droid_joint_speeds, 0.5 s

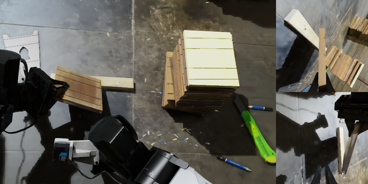R joints 50 63 32 -18 6 -45, 210 -9 120, 52 44 -73, 84 -10 53, 10. L joints -14 87 39 2 33 -76, 335 52 105, 44 -67 -60, 52 -35 78, 9. Camera 0 -3 871, 38 -15 -91, -6 -99 14

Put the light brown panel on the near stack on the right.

[-0.34, -0.18, 0.15, -0.42, -0.03, 0.18, 0.91, -0.14, 0.02, 0.28, 0.01, -0.25, -0.01, 1.00]
